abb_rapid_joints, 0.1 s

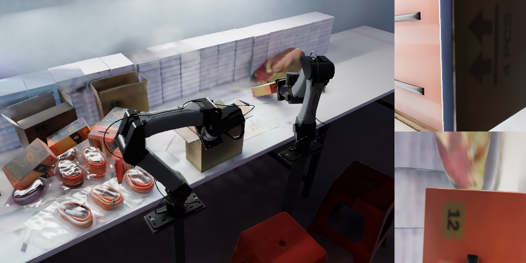R joints -29 87 21 51 -2 79, 351 -504 116, 87 -43 -26, -31 -4 -95, 64. L joints -97 57 55 -73 -45 4, 96 132 198, 68 -26 -69, -72 -2 -70, 1. Camera -685 662 884, 69 -44 -58, -54 -84 0
T_ROB_R: MoveAbsJ [-28.8,87.3,21.4,51.0,-2.2,79.3], vmax, fine, tool0;
T_ROB_R: g_MoveTo 64.4;
T_ROB_L: MoveAbsJ [-96.9,57.4,54.8,-72.6,-44.7,4.2], vmax, fine, tool0;
T_ROB_L: g_MoveTo 1.5;

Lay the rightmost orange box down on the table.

T_ROB_R: MoveAbsJ [-28.0,98.8,17.5,58.6,-1.3,79.0], vmax, fine, tool0;
T_ROB_R: g_MoveTo 70.6;
T_ROB_L: MoveAbsJ [-96.8,58.2,55.0,-72.1,-42.5,4.9], vmax, fine, tool0;
T_ROB_L: g_MoveTo 0.0;
